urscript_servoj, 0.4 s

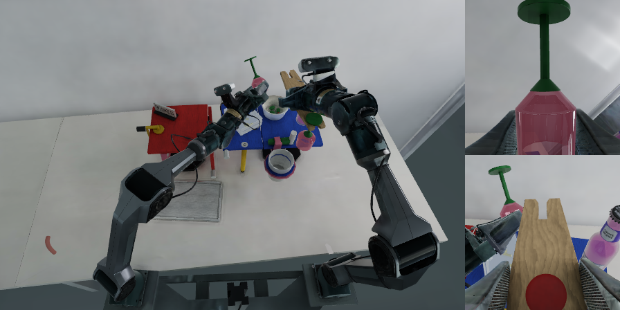R joints 17 80 -96 -5 56 9, 382 -192 421, 81 17 -56, 20 -98 -1, 58. L joints -34 127 -99 -4 -24 -40, 512 -108 320, 79 -61 8, -49 -54 69, 45. Camera -123 11 916, 54 -3 -84, -4 -100 1
servoj([0.2978, 1.4021, -1.6676, -0.0827, 0.9827, 0.1490]) # right
rq_move(107) # right
servoj([-0.5865, 2.2195, -1.7365, -0.0747, -0.4167, -0.6901]) # left
rq_move(140) # left

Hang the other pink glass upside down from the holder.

rq_move(138) # right
servoj([-0.5952, 2.3812, -1.8907, 0.2285, -0.6651, -0.4074]) # left
rq_move(172) # left
